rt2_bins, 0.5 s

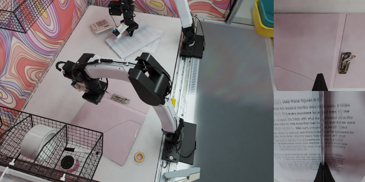R 356 -276 29, -6 -1 -100, 78 -62 -4, 2. L 361 238 96, -2 0 -100, -18 -98 0, 0. Camera 101 560 810, 13 -49 -86, -97 -25 0

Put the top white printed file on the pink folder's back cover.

0 112 164 161 128 127 73 255 128 128 128 128 128 128 255
